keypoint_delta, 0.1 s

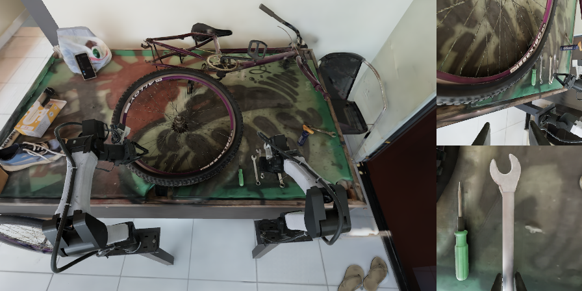R 197 899 454, -22 92 32, 97 22 3, 9. L -292 725 427, 61 70 37, 73 -68 7, 33. Camera 978, -1 84 54, 100 1 0

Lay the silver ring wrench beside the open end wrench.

R510535500555512502538499502 L493500503499504498488506499
